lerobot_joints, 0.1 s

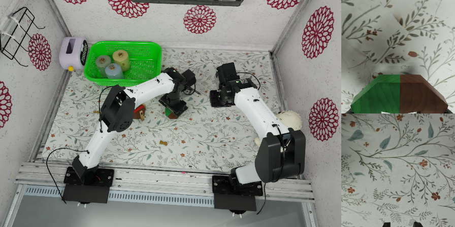R joints 16 84 65 -50 1 7, 319 -216 151, 38 7 -92, 16 -99 -1, 22. L joints -46 138 120 -74 1 -6, 318 -27 47, -1 1 -100, -65 -76 0, 75. Camera -164 -44 912, 48 3 -88, 6 -100 0
{"right_j1.pos": 16.0, "right_j2.pos": 83.8, "right_j3.pos": 65.4, "right_j4.pos": -50.0, "right_j5.pos": 1.3, "right_j6.pos": 6.9, "right_grip.pos": 23, "left_j1.pos": -45.6, "left_j2.pos": 138.1, "left_j3.pos": 119.6, "left_j4.pos": -73.6, "left_j5.pos": 0.9, "left_j6.pos": -5.5, "left_grip.pos": 81}

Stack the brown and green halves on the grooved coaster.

{"right_j1.pos": 16.0, "right_j2.pos": 83.8, "right_j3.pos": 65.4, "right_j4.pos": -50.0, "right_j5.pos": 1.3, "right_j6.pos": 6.9, "right_grip.pos": 23, "left_j1.pos": -42.7, "left_j2.pos": 130.1, "left_j3.pos": 121.3, "left_j4.pos": -82.0, "left_j5.pos": 0.9, "left_j6.pos": -11.6, "left_grip.pos": 73}
